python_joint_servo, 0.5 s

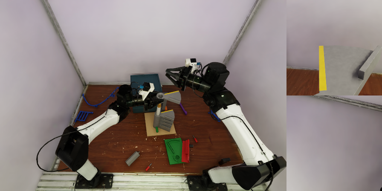R joints 17 80 92 -16 -41 75, 361 -73 474, 52 85 -5, 15 -15 -98, 20. L joints -33 93 69 26 48 1, 331 -45 338, 17 -98 2, -98 -18 -4, 42. Camera -110 35 874, 64 1 -77, 2 -100 0
right.servo_j([0.294, 1.393, 1.603, -0.286, -0.712, 1.307])
right.gripper.move(0.020)
left.servo_j([-0.574, 1.617, 1.209, 0.447, 0.844, 0.021])
left.gripper.move(0.042)

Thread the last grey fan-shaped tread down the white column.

left.servo_j([-0.570, 1.645, 1.174, 0.461, 0.836, 0.020])
left.gripper.move(0.000)
